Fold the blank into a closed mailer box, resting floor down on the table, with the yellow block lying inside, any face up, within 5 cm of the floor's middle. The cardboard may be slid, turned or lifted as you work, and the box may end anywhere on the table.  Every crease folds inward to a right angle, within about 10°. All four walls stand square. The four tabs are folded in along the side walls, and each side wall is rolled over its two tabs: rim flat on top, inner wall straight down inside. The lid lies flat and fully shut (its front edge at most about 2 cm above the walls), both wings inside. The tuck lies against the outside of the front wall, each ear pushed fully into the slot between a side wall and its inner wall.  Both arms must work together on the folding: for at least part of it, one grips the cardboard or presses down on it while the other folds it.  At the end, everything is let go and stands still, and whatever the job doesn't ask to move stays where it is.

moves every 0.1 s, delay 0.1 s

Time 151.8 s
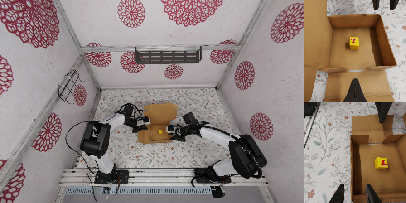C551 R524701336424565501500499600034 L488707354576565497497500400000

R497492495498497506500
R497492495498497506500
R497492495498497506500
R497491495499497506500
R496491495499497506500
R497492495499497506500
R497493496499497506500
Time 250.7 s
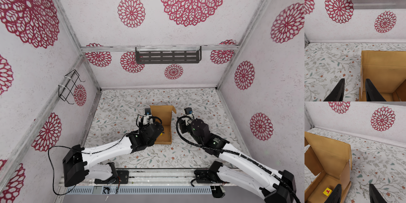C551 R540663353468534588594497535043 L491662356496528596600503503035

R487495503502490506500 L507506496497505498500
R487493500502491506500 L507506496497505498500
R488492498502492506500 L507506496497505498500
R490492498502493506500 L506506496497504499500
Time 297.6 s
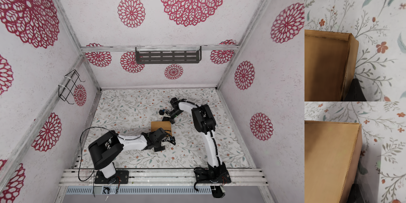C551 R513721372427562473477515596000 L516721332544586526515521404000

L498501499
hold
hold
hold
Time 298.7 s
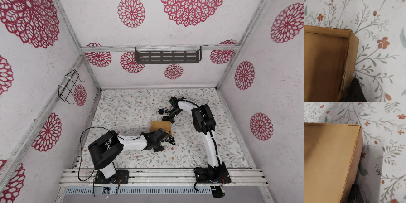C551 R513718371429564471476516596000 L514722332541587526516522404000

R496481507501501503500 L502498500
R496484505502501503500 L503498500
R496487504502502503500 L503498500
R496487503502502503500 L503498500
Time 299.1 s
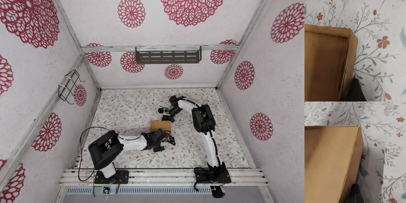C551 R513716371429564470476518595000 L514722332541587526516522404000

R496487503502501503500 L503498500
R496486503503501504500 L503497500
R496486503503501504500 L503497501
R496486502503501504500 L503497501
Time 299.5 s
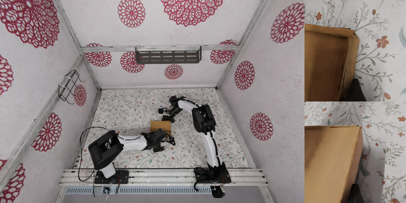C551 R513716371429564470476518595000 L514722332541588525515521403000

R496487503503501504500 L503497502
R496488504502501504500 L503497502
R495488504502501503500 L503497503
R495488504502501503500 L503497503
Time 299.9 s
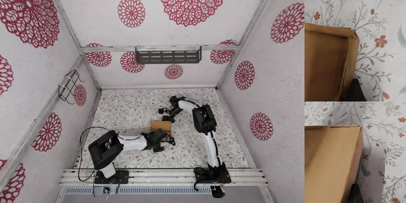C551 R513716370429564471476517596000 L514722331541588525515520403000

R495488504502501503500 L503497503
R495488504502501503500 L503497503
R496488504502501503500 L503496503
R495488504502501504500 L503497503
R496489504502501504500 L503497503
R496490504502501503500 L503496503
R496490504502501503500 L504496503
R496490504502501503500 L504496503
R496490504502501503500 L503497503
R497490504502501503500 L503497503
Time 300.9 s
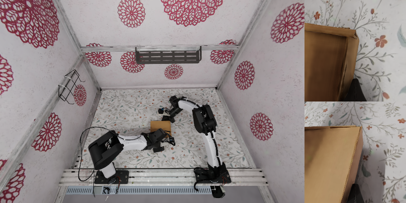C551 R513715370429564471476517596000 L514722331541588525515520403000

R497491505502501503500 L504496503
R498494505501501503500 L504496503
R498496505501501503500 L504496503
R498497504501501503500 L504496503
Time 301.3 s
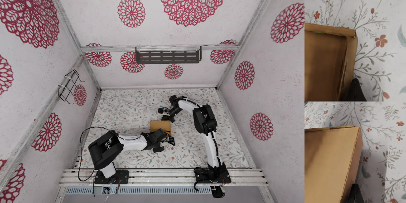C551 R512714370429564472477517596000 L514723331541588525515520403000

R498497505501501503500 L504496503
R499496505501501503500 L504496503
R498496505501501503500 L504496503
R498496504501501503500 L504496503
R498496505501501503500 L504496503
R498496505501501503500 L504496502
R498496504501501503500 L504496502
R498496504501500503500 L504496502
R499499505501500503500 L503497502
R500503505501500503500 L503497502
R500506505501500503500 L503497502
R500510505501500503500 L503497502
R501513506501500503500 L503497502
R502515506501501503500 L502497502
R502514506 L502498501
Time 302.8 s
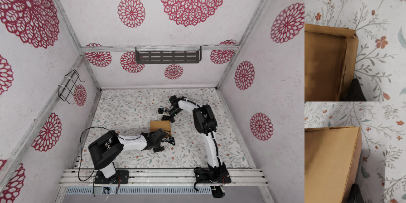C551 R512714370429564472477516596000 L514722331542587525515520403000

R502516506 L502498501
R503516506 L502498501
R503516506 L502497501
R503517506 L502497501
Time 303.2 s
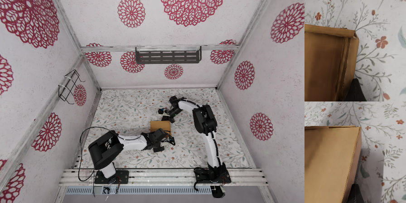C551 R512716371428564473477515596000 L514722331542587525516520403000

R503519506 L502497501
R503520507 L502498501
R503521507 L502497501
R503521507 L502498501
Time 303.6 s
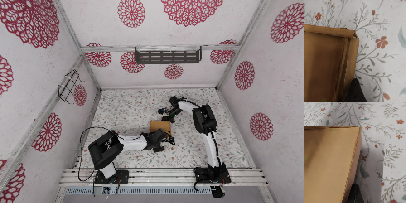C551 R512716371428564473477514596000 L514722331542587525516520403000

R503520506 L502498501
R503519506 L502498501
R503518506 L502498501
R503518506 L502498501
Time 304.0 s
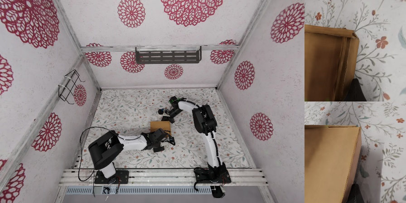C551 R512717371428564473477514596000 L514722331542587525516520403000

R503518506 L502498501
R503518506 L502498501
R503515506 L502498501
R502508505 L502498501
R501503504 L501499500
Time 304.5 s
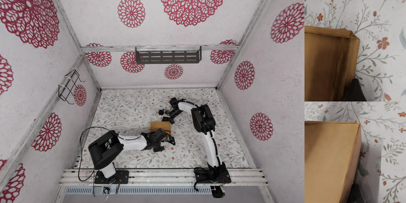C551 R513721371427562472477517596000 L514722332542587526516521404000

R501502504 L501499499
R501503504
R501503504
R501503504
R501503504
R501502504
R501502504
R501502504
R501502504
R501501509 L501499495
R500500515 L501498491
R500499517 L500498490
R501498517 L500498487
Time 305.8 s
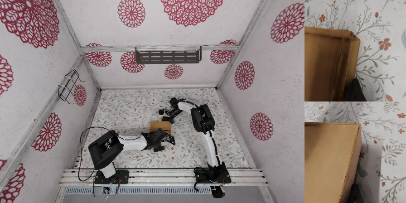C551 R512721372426561471477518596000 L515722333542586528517523404000

R502498515504500499500 L499500483497502500500
R502498516504500499500 L498502481496502501500
R501493516505500499500 L497499480495503501500
R501487515505501499500 L496497480495503502500
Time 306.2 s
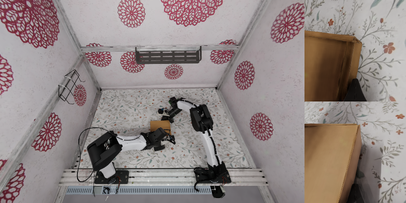C551 R512720373427560469475519595000 L515719334543585531519525405000

R502482513505501499500 L495495479494503503500
R502478513505501499500 L494494479493503503500
R501474513506501499500 L494494479493504504500
R501472513507501499500 L493494479493504504500
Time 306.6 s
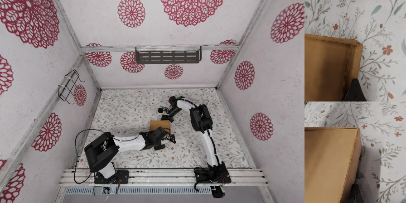C551 R511718373427560468475521595000 L515715335545583532520526406000

R502477512507501499500 L494498479493504504500
R501479513507501499500 L493504478493504504500
R501480513508501500500 L493508478493504505500
R501481513508501500500 L493510478492504505500
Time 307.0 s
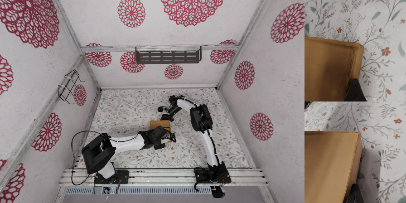C551 R511717373427560467475522594000 L516712335545583533520526406000

R501483513508501500500 L493509479493504505500
R501483513508501500500 L494509479493504504500
R501483513508501500500 L495508479493504504500
R501483513508501500500 L495508479493504504500
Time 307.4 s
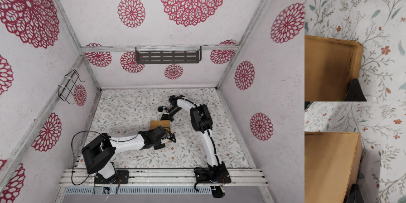C551 R511716373427560467475522594000 L515712334544584532520526406000

R501483513508501500500 L495508479493504504500
R501483513508501500500 L495508480493504504500
R501485511507501500500 L495508480493504504500
R502489508505501500500 L495507482494503503500
R502494506503501500500 L496506483494503503500
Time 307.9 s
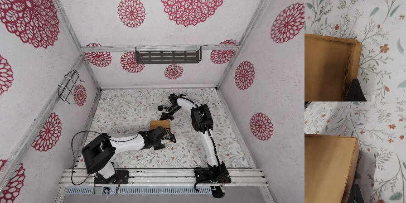C551 R511713375427562470475518595000 L515713334543584531519525405000

R502497505 L497506484495503502500
R502497505 L497506484495503502500
R502497505 L497506484495503502500
R502497505 L497506484495503502500
R502497505 L497506484495503502500
R502497505 L496506486495502502500
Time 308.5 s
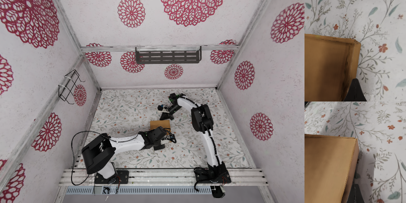C551 R511713375427562470475517595000 L515713333544585531518525405000

R501497504 L495506490495501502500
R500497503 L495506493496501502500
R499497502 L495506495497500502500
R499497502 L496505496
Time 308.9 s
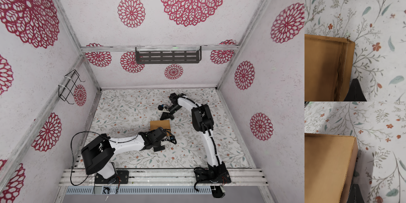C551 R512713376427562471476517596000 L515713330544586528517522404000

R499497502 L496505497
R499498502 L497504497
R499499502 L497504497
R499499502 L497504497
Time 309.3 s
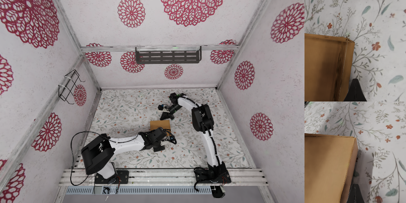C551 R512712376427562471476517596000 L514713330543586527517522404000

R499499502 L497504497
R499499502 L497504497
R499499502 L497504498
R499499502 L497504498
L498503498
L498503498
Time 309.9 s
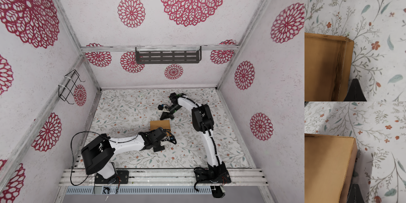C551 R512712376427562471476516596000 L514713330543586527517521404000

L498503499
L498503499
L498503499
L498503499
L498503499
L498503499
L498503499
R499500498 L497503503
R497501497 L496503508500501501500
R496501496 L496503511
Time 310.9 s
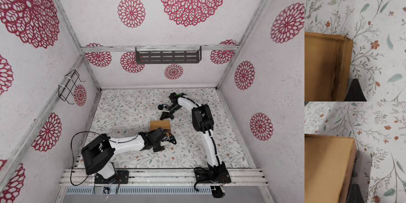C551 R512712377427562472476515596000 L514714330543586526517521404000

R495502494 L496503514
R496503492 L497503515
R498505490 L499503513
R499505489 L501503512
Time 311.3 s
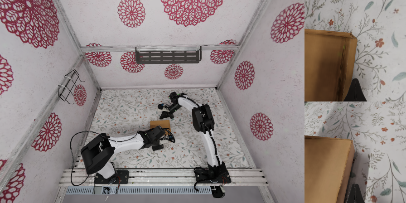C551 R511711378426562474477514596000 L512714332543587526517521404000

R499505488 L503501513
R498504489 L504500512
R497504491 L504499510
R497505492 L504495508
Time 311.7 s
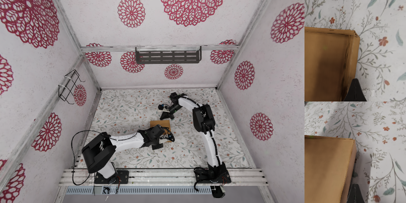C551 R512711376426562474478514596000 L512715333542587525516520403000

R497505492 L503492508
R498505492 L504487508
R498505492 L503483508
R498506491 L503478508
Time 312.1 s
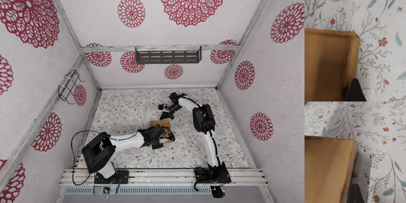C551 R511711377426562474478514597000 L512713333542587525516520403000

R498505491 L502474508
R498506491 L502470509
R498505492 L501468510
R498505492 L500468511
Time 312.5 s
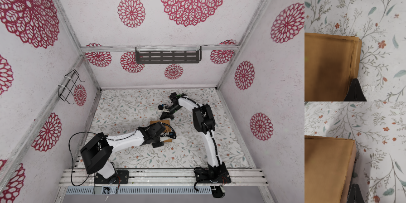C551 R511711376426562474478514597000 L513708334542587525516520403000

R498505492 L499470511
R498505492 L499472511
R498505492 L499475511
R498504492 L499478510
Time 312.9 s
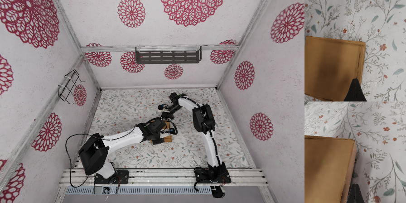C551 R511711376426562474477514596000 L513700336542587525516520403000

R499503495 L499483508
R499501498 L499485508
L500485508
L501482510
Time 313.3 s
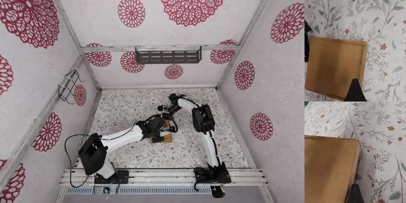C551 R511712375427562472477515596000 L513698337541588524516519403000

L502481511502501498500
L502482511502501498500
L501485510
L501489508
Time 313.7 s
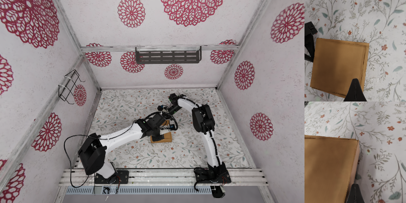C551 R511712375427562472477515596000 L513695339542588524516520403000

L501491507
L501492507
L502491507
L502491507
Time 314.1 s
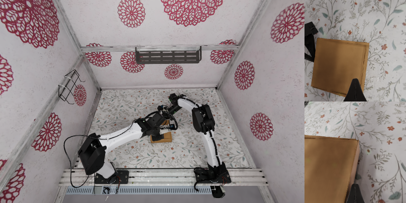C551 R511712375427562472477515596000 L512694339542588524515519403000

L502492506
L502494505
L502495505
L502494505
L502494505
L502494505
L502494505
L502494505
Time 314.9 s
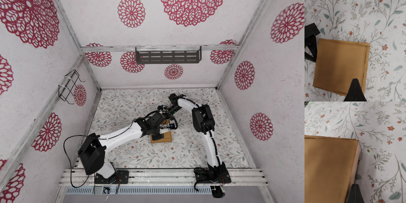C551 R511712375427562472477515596000 L513693339542587524515520403000

L502496504
L501498502
hold
hold
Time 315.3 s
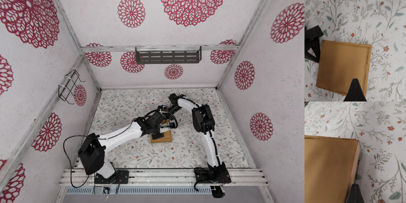C551 R511712375427562472477515596000 L513692340543587525515521403000

L503509492
L504517483
L506525475
L506529470
L506527480
L505526492502497498500
